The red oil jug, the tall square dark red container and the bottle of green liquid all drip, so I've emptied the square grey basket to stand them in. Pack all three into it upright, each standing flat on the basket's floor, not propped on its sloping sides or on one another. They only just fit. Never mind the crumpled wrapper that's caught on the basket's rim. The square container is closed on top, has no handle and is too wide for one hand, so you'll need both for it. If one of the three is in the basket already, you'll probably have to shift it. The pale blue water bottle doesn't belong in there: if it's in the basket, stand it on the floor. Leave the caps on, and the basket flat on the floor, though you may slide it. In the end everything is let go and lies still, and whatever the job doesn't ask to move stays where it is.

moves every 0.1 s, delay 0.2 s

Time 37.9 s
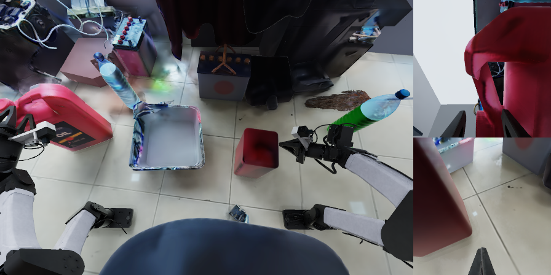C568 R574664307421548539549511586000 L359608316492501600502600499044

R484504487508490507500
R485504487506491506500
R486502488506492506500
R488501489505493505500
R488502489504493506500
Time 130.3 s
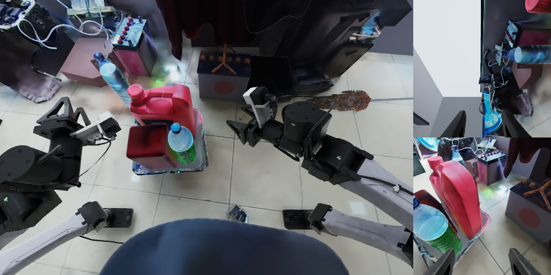C568 R519607311432538563570505572065 L414589310482502598503600499044

R500503500
R500503500
R500503500
R500503500
R500503500
R500503499
R500503500
R500503499
R500503500
R500503500
R500503500
R500503499
R500504499
R500503500
R500503500
R500502500
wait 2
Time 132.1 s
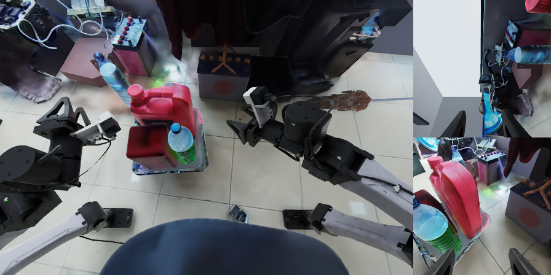C568 R519607311433538563570505572065 L414589310482502598503600499044

hold
hold
hold
hold
hold
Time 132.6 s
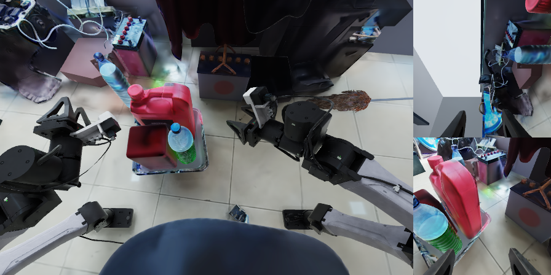C568 R519608311433538563570505572065 L414589310482502598503600499044

done
